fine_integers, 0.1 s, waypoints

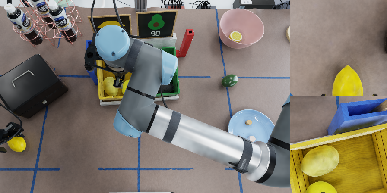R 553 61 134, 24 2 -97, 96 -16 24, 73. L 299 475 52, -1 1 -100, 70 -71 -1, 74. Camera 229 -12 786, 33 -2 -95, -1 -100 2
55283,6095,13369,22717,19331,2982,7324,29927,47489,5198,-28964,-11907,24,7382

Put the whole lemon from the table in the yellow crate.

55363,5697,13576,22652,19323,2973,7387,30024,47680,2716,-29063,-11936,-18,6927
